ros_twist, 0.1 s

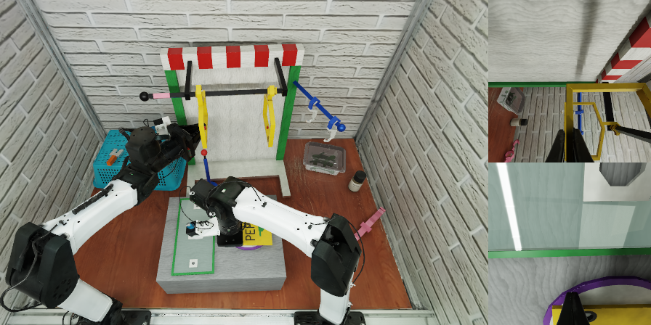R 201 -21 158, 4 1 -100, 100 6 4, 0. L 446 65 358, 76 -65 0, 0 1 100, 7. Camera -115 -57 903, 62 0 -78, 0 -100 1

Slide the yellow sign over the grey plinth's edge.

right_twist: {linear: {x: -0.009, y: -0.033, z: 0.000}, angular: {x: -0.02, y: 0.00, z: 0.19}}
right_gripper: {position: 0.000}
left_twist: {linear: {x: 0.006, y: -0.002, z: -0.022}, angular: {x: 0.00, y: 0.00, z: 0.00}}
left_gripper: {position: 0.000}
